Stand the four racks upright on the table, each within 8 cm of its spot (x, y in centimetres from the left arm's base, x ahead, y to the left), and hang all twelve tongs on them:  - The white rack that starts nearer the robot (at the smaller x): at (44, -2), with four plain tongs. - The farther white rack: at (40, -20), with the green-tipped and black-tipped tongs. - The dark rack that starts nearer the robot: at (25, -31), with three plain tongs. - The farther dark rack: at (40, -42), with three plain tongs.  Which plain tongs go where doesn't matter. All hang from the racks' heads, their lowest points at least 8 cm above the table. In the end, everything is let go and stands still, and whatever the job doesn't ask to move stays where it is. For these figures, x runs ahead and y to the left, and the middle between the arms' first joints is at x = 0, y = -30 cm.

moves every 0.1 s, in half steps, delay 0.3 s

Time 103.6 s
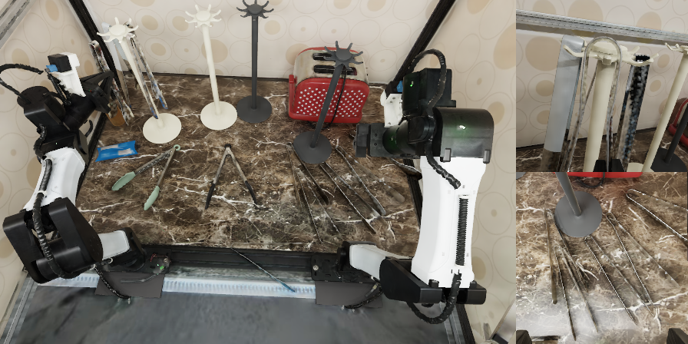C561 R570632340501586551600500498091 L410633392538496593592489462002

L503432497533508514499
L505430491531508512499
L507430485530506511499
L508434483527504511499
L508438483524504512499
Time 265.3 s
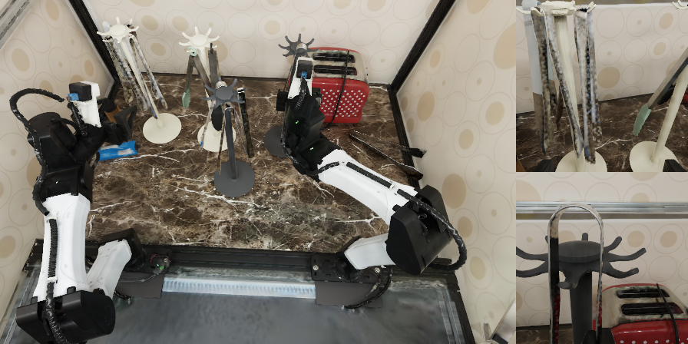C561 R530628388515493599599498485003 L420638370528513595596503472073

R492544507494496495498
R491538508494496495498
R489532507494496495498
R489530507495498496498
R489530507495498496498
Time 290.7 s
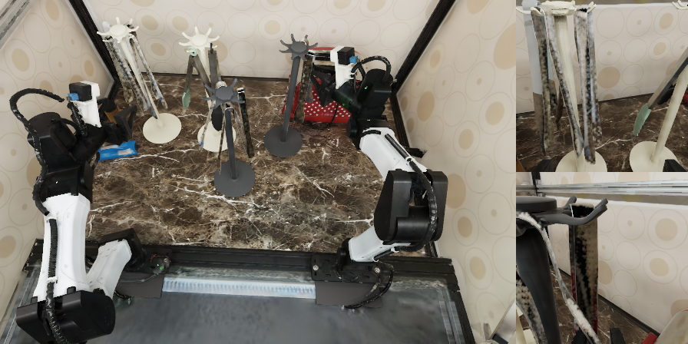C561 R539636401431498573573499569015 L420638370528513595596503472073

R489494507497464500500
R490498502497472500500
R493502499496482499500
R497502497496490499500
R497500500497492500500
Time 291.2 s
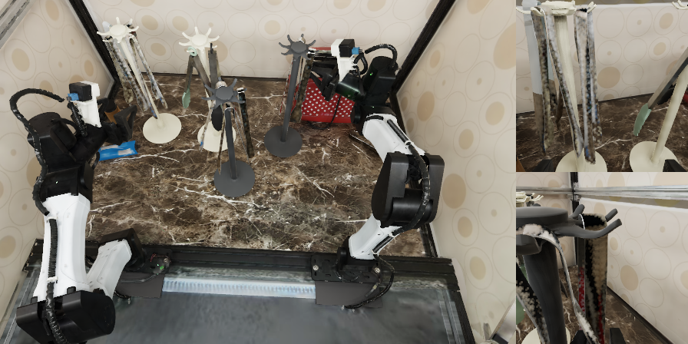C561 R538634403417497556556499583015 L420638370528513595596503472073

hold
R501498506
R502500504
R502502504
R502504501
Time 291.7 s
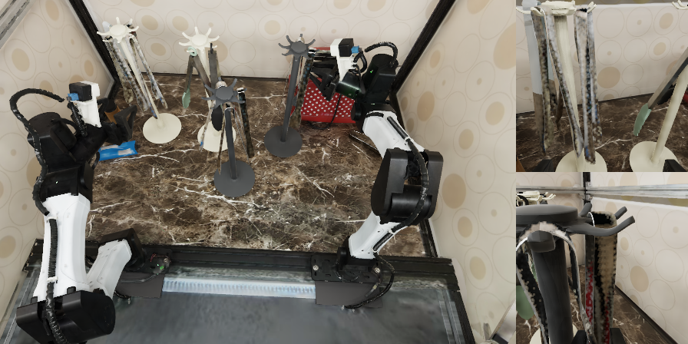C561 R537634402414498551551499586015 L420638370528513595596503472073

R500502503
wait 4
R525502494
R548502488
R568510486495504496500
R573520482493506492500
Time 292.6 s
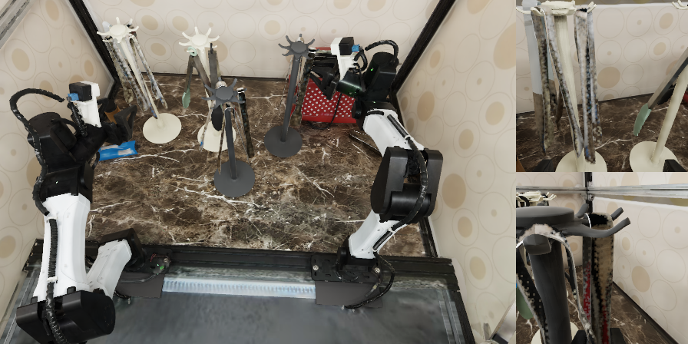C561 R537634403414498550550500586015 L420638370528513595596503472073

R561538482487510484500
R551548482485512477500
R545554482484512469505
R544560484482514465505
R531546484487510472500
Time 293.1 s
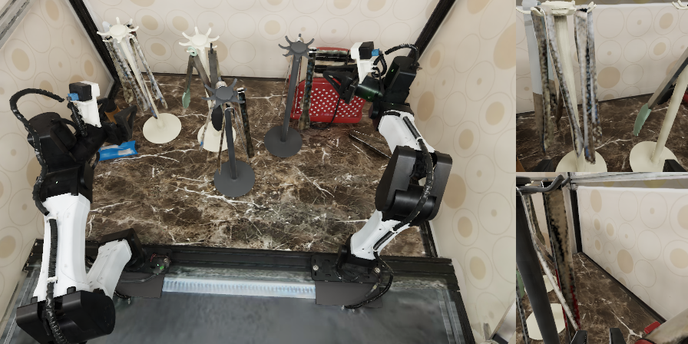C561 R552640403418504556557504582015 L420638370528513595596503472073

R532560482484510469500
R537572483479508465500
R531556487483506471500
R536568488479506468500
R539580483474504466500
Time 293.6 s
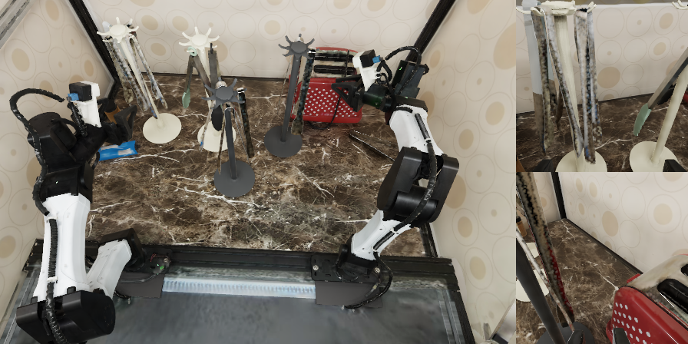C561 R560649402425524561564503577019 L420638370528513595596503472073

R530566485479502472500
R539568483475502470505
R543570478474502466505
R554576477469500459500
R560580474464500458500
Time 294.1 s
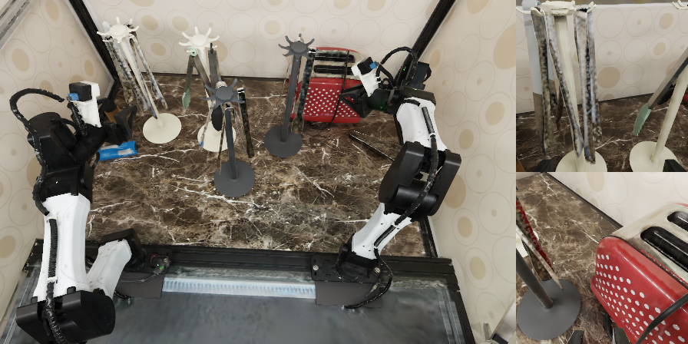C561 R568660402435545561568500573020 L420638370528513595596503472073

R562582471461498459500
R562582465461496459500
R563580463461494459505
R564576462459494459505
R564572462459494459500
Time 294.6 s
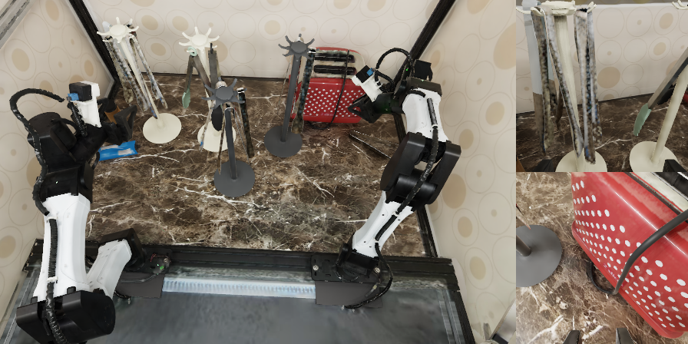C561 R579671401450569552569496572024 L420638370528513595596503472073

R564570462457492461500
R561568459457492461500
R556562463459492465500
R542548464466492472500
R532540467470494476500
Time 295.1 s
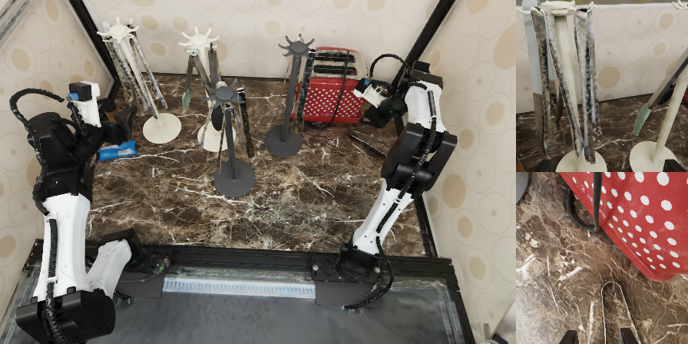C561 R592684399470589535567494574028 L420638370528513595596503472073

R524534470472494480500
R520532475475494483500
R518530478478494485500
R512526476480494489500
R506522479482494491500
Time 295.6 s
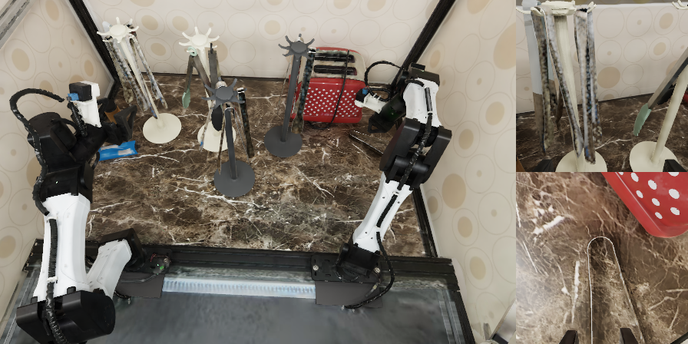C561 R601692397486597520565494575028 L420638370528513595596503472073

R504520483482494491500
R501522483482492491500
R498522483479492491500
R494520482482492493500
R491514482487494497500
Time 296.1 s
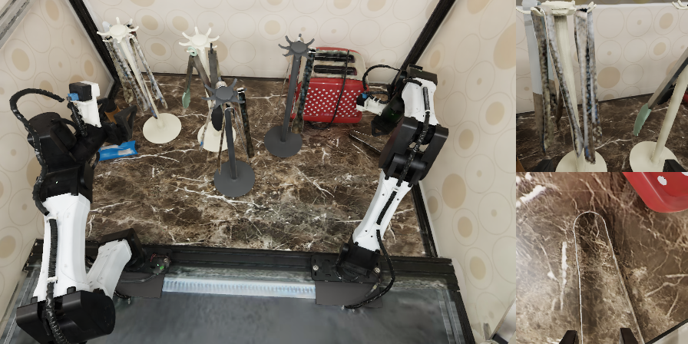C561 R605695396494599513565494576028 L420638370528513595596503472073

R488510480489494501500
R487508482489494501500
R487508482490494502500
R487508482490494502500
R487508484492494504500
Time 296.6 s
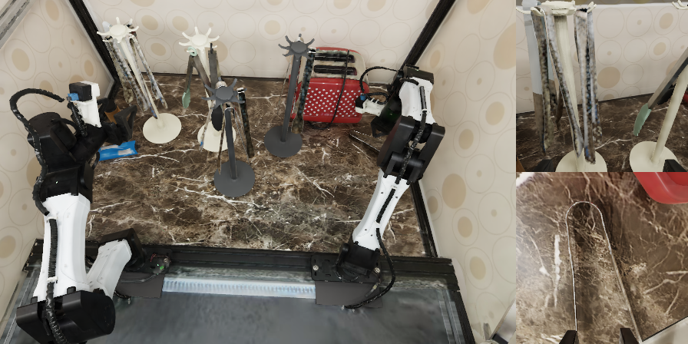C561 R607697397499600509564494577028 L420638370528513595596503472073

R489508488493496502500
R492506491494498501500
R495506493
R498506496
R500504497
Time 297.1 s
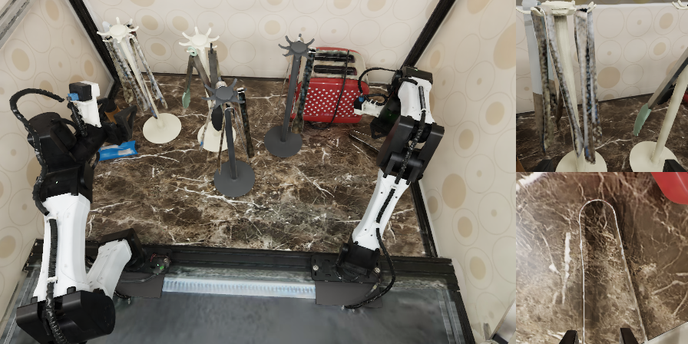C561 R605697395498600506562497578028 L420638370528513595596503472073

hold
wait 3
R496516502
R490530502503502500500
R489540501
R492534507510502498500
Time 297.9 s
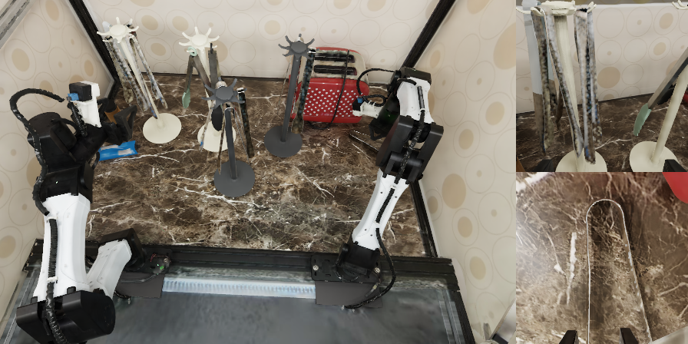C561 R605698394498600504562499579028 L420638370528513595596503472073

R503518515514504496500
R514506521517506495500
R514486527519504495500
R514488524517504495500
R511490522515504497500
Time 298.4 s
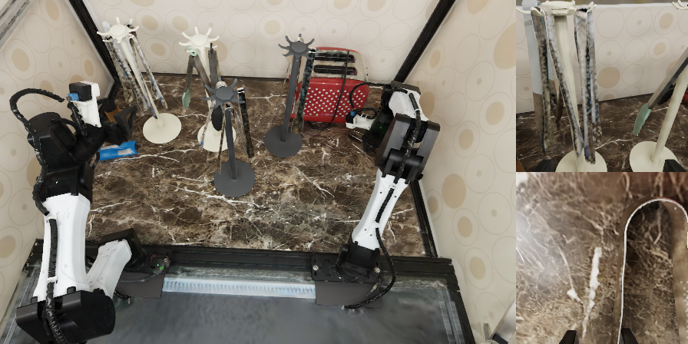C561 R602710390495600497562505579028 L420638370528513595596503472073

R511490519514504496500
R510492516513504497500
R510492513510504498500
R510492510510504498500
R508496509508504499500
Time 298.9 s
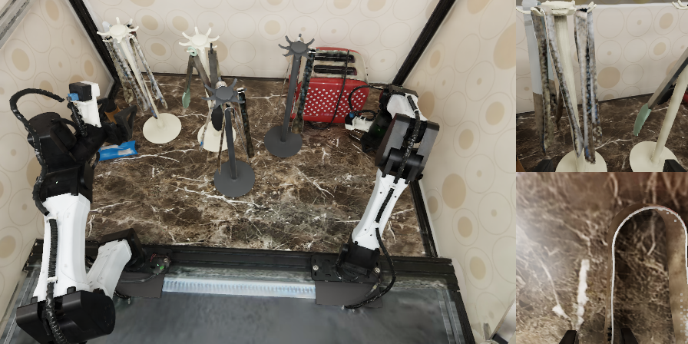C561 R602713391497600500562502578028 L420638370528513595596503472073

R509494508507504498500
R510488510508504499500
R510488510508504499500
R510490510508504499500
R510490510508504499500
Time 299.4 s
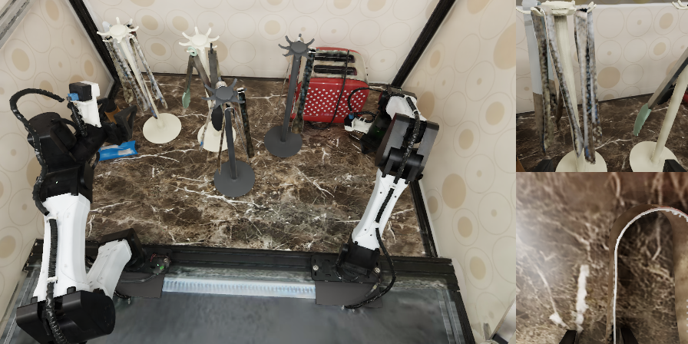C561 R602715391497600501562502578028 L420638370528513595596503472073

R510488510508504499500
R510490510507504498500
R508490509507502498500
R505490507
R502490504
R502490504
R500490503
R499490502
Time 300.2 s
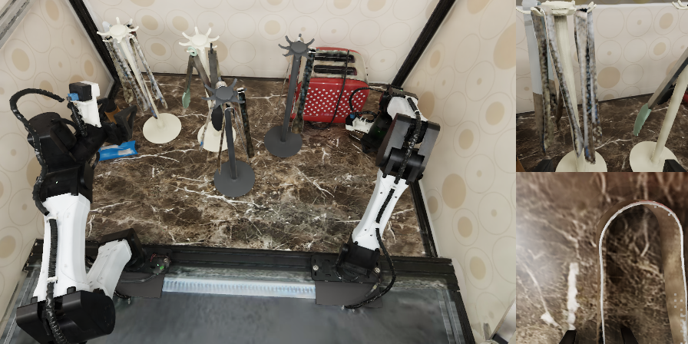C561 R603715392497600503563500578028 L420638370528513595596503472073

R500490500
R500490500
R500492500
hold
hold
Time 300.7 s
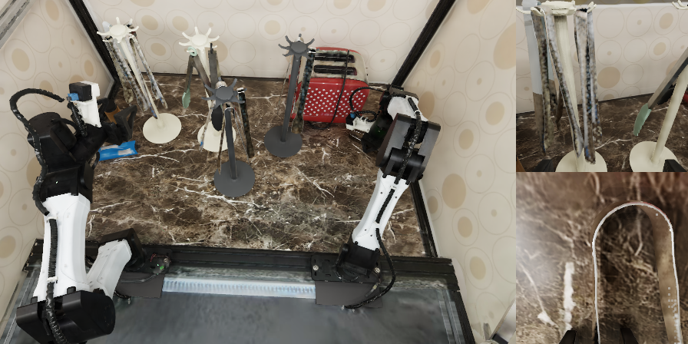C561 R604714392497600504563499577028 L420638370528513595596503472073

hold
R498498499499500502472
R498498499500500500472
R499498502500500500490
R502498504
